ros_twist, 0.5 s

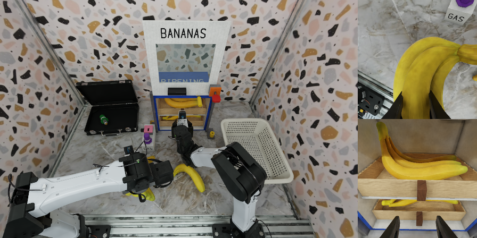R 462 -86 148, 98 2 -19, 2 -100 1, 50. L 169 105 167, 39 32 -86, 41 -90 -15, 31. Camera -60 -57 795, 64 -2 -77, -1 -100 1

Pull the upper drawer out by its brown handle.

right_twist: {linear: {x: 0.000, y: 0.000, z: 0.000}, angular: {x: 0.00, y: 0.00, z: 0.00}}
right_gripper: {position: 0.050}
left_twist: {linear: {x: 0.023, y: 0.047, z: 0.059}, angular: {x: 0.13, y: -0.08, z: -0.65}}
left_gripper: {position: 0.000}
